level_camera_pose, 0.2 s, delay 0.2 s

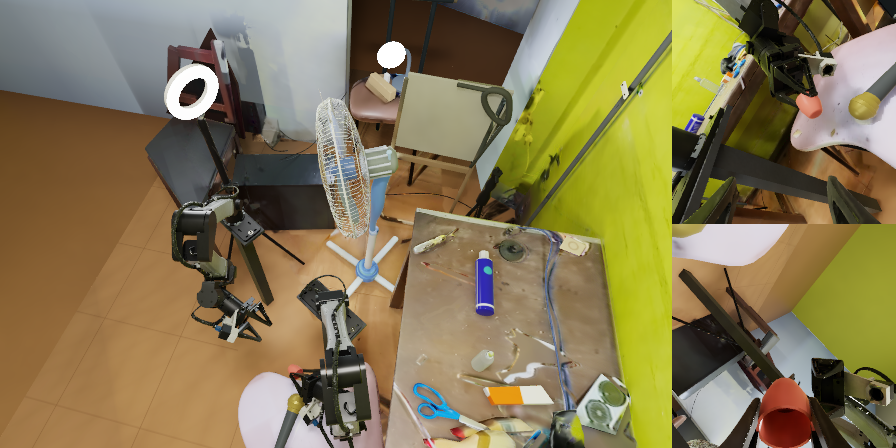R -112 1202 239, -76 42 49, -62 -67 -40, 34. L -214 1140 349, 81 23 -55, -51 73 -45, 66. Camera 1127, 0 85 53, 100 0 0
R472800310424542549438433460034 L446785337581523445449573455066

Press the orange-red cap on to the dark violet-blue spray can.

R466792320413506549460432438000
